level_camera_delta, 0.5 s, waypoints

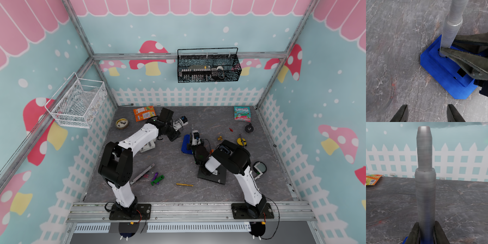R 59 789 536, -21 -1 98, 98 0 21, 16. L -30 746 515, 45 81 37, 54 9 -84, 43. Camera 876, 0 78 63, 100 0 0

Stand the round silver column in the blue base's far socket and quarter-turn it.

R498499502500511502485 L500500500500500500499
